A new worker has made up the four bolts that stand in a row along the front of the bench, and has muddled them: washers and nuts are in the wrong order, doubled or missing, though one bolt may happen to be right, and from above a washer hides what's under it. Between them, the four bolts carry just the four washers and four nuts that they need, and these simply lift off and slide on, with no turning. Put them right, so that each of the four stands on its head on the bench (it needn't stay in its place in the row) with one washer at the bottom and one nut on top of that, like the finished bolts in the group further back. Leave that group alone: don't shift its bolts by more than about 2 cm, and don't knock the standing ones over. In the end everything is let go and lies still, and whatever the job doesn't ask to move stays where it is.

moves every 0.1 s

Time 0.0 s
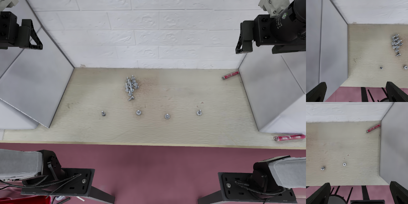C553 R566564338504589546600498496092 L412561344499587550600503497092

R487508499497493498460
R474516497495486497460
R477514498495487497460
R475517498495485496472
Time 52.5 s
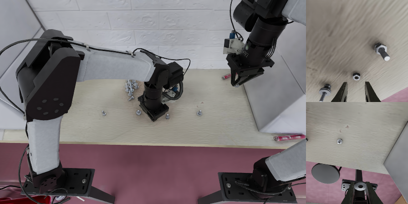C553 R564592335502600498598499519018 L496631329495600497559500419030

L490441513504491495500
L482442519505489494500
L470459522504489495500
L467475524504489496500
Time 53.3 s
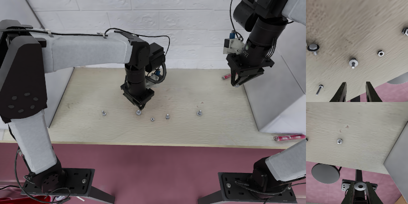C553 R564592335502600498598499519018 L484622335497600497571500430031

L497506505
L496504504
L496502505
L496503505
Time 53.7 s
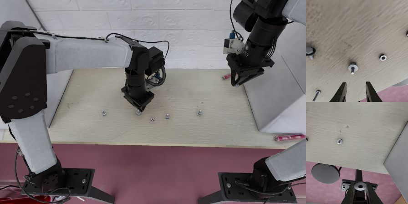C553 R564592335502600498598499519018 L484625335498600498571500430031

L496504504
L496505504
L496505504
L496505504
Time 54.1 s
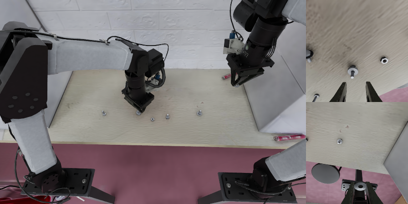C553 R564592335502600498598499519018 L485627335499600499571500430031

L496503504
L496502504
L496500504
L496499504
L496499504
L496499504
L496499504
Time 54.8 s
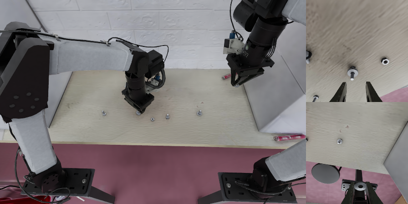C553 R564592335502600498598499519018 L484628335499600499571500430031

L496499504
L497499504
L498499502
hold
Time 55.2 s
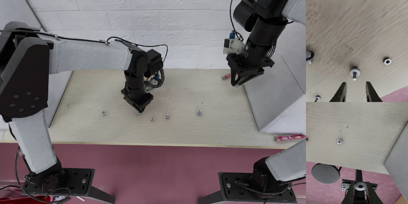C553 R564592335502600498598499519018 L484628336499600499571500429031

hold
L499504502
L499507502
L498510502
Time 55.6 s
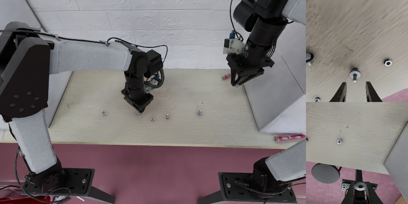C553 R564592335502600498598499519018 L484629336499600500571500429031

L498511502
L498510502499499501500
L499509501
L499509501
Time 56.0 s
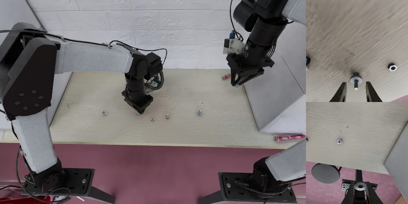C553 R564592335502600498598499519018 L484631337499600499571500429031

L499507500
L499505500
L499502501
L499502501
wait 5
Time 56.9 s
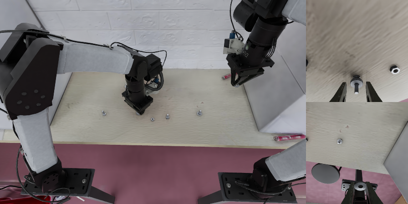C553 R564592335502600498598499519018 L483633337499600499571500429031

L500502499
hold
hold
hold
hold
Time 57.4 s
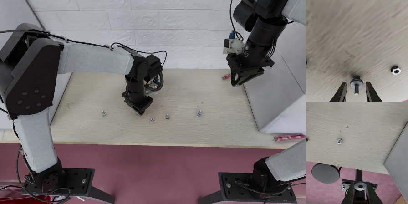C553 R564592335502600498598499519018 L483633337498600499571500429031

L500500500500500500482
L500500500500500500482
L501500500500500500491
L501500500500500500495
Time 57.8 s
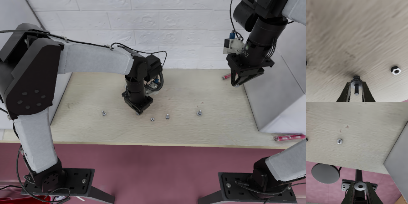C553 R564592335502600498598499519018 L483633337498600499571500429019

L501500500500500500495
L501500500500500500495
L500500500500500500505
hold
L501495500
L501490500501500499500
L502487501502500498500
L502485501503500497500
L502478502504500496500
L502472501505500495500
L496460501505497496500
L490452501503495497500
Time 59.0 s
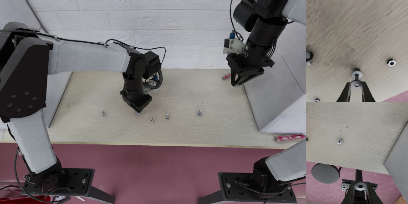C553 R564592335502600498598499519018 L482628336499600499571500430019

L479460499503493497500
L473468501504492496500
L476478497502493498500
L471492491500494500500
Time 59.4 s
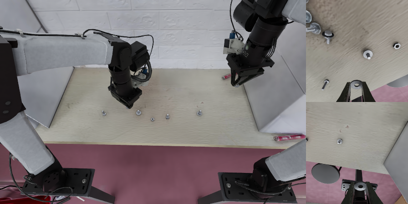C553 R564592335502600498598499519018 L475621336500600500576500434019

L469501489499494501500
L470501490499495501500
L485502497502497499500
L496505501503499497500
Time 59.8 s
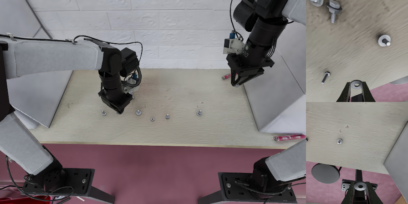C553 R564592335502600498598499519018 L466625332497600497579500439019

L499508501503500498500
L499508500
L499506500
L499505500
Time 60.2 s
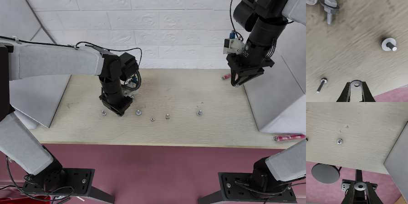C553 R564592335502600498598499519018 L466629332498600498579500439019

L499505500
L499506500
L498507500
L499508500
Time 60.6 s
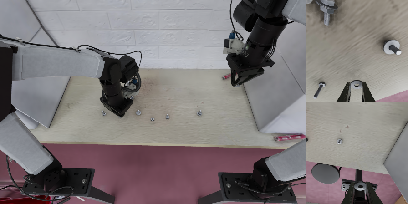C553 R564592335502600498598499519018 L466631332499600499579500439019

L499507500
L498504499
L498501499
L499499500
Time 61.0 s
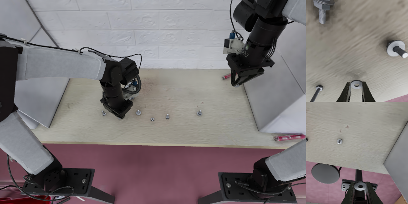C553 R564592335502600498598499519018 L465633332498600498579500439019

L500498501
L500498501
L500498501
L500498501
L500498501
L500498501
L500498501
L500498501
L500498501
L500498501
L500498501
L500498501
hold
L500498501
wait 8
L500503500
L500506500
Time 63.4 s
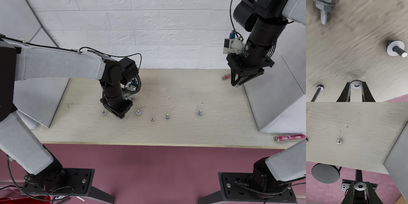C553 R564592335502600498598499519018 L465633332499600499579500439019

L500509500
L499512498
L497512496
L497511496
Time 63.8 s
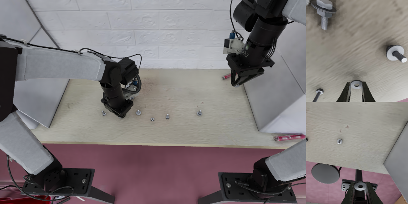C553 R564592335502600498598499519018 L466633333500600501579500439019

L497509496497500501500
L497509496497500501500
L497509496497500502500
L498509495497500502500
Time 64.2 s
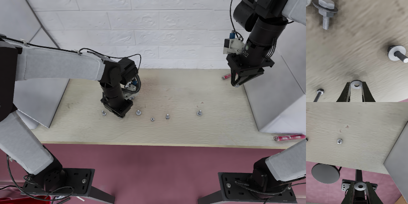C553 R564592335502600498598499519018 L466634333500600501579500439019

L498509495497500501500
L498509495497500501500
L498509495497500501500
L498509495497500501500
L498509495497500501500
L499508496
L500506497
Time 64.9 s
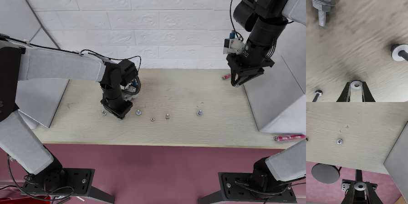C553 R564592335502600498598499519018 L465635332499600500580500439019

L500503498
L500502499
L500502499
L500502499
L500502499
L501502499
L501502499
hold
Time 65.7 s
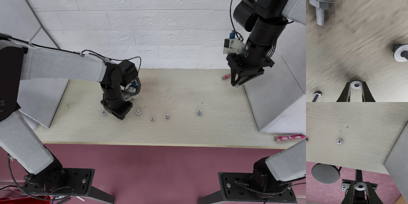C553 R564592335502600498598499519018 L465636332499600499580500439019

hold
hold
L501501499500500500514
L501500499500500500514
L501500499500500500508
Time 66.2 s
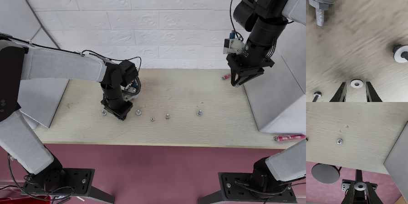C553 R564592335502600498598499519018 L465636332499600499580500439031

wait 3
L504491503502500499500
L507482507504500497500
L507478507504500497500
L507474508504500497500
L510459509504503497500
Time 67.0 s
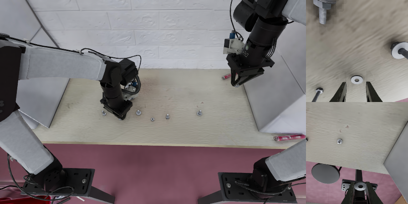C553 R564592335502600498598499519018 L465634332498600498580500439031

L513447508504506497500
L526444512505508497500
L537447513505509496500
L545467512504510497500
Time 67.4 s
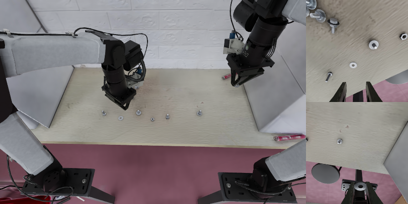C553 R564592335502600498598499519018 L472618335499600499575500434031

L544488510501508499500
L535500506499506501500
L523504504500504500500
L514505504
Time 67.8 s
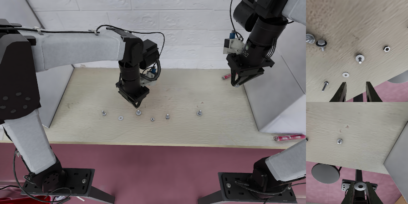C553 R564592335502600498598499519018 L481620336497600498571500429031

L509508503
L507511502
L504512498
L502512496
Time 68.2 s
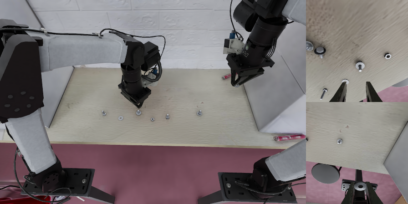C553 R564592335502600498598499519018 L482623338499600500571500429031

L502510496
L502510496
L502510496
L502510496
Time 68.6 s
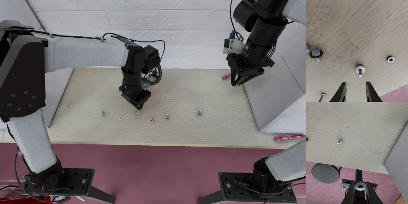C553 R564592335502600498598499519018 L482626338499600500571500429031

L502508496
L503505497
L503503497
L503502497
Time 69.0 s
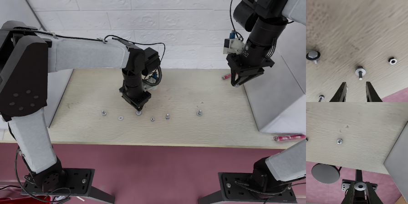C553 R564592335502600498598499519018 L482627338499600499571500429031

L503501497
L503501497
L503501497
L503501497
L503501497
L502501497
L501500498
hold
